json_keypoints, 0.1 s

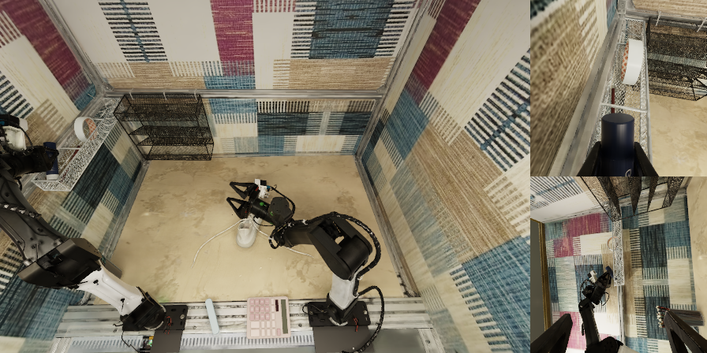R 337 48 244, 46 87 19, -6 25 -97, 85. L 361 560 427, 85 11 -51, 14 -99 1, 28. Camera -113 -64 884, 63 -1 -78, -2 -100 -1
{"right": {"points": [281.7, -55.9, 220.3, 339.7, 35.3, 294.4, 333.8, 61.1, 192.6]}, "left": {"points": [258.9, 546.7, 488.5, 364.2, 536.2, 427.1, 357.7, 583.6, 426.4]}}

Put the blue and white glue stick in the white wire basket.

{"right": {"points": [281.8, -55.8, 220.2, 339.8, 35.6, 294.0, 333.9, 61.1, 192.5]}, "left": {"points": [269.2, 547.9, 474.3, 369.0, 539.2, 404.6, 362.5, 582.6, 403.9]}}
